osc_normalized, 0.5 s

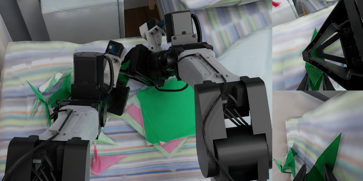R 547 -65 25, 41 68 -61, -11 -62 -77, 33. L 512 -39 19, 58 -39 -72, -55 -83 1, 25. Camera 63 13 810, 47 -11 -87, -22 -98 0

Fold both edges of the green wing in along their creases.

[0.001, 0.004, 0.000, 0.000, 0.000, 0.000, 0.29, 0.075, -0.037, 0.000, -0.004, -0.002, 0.015, 0.48]
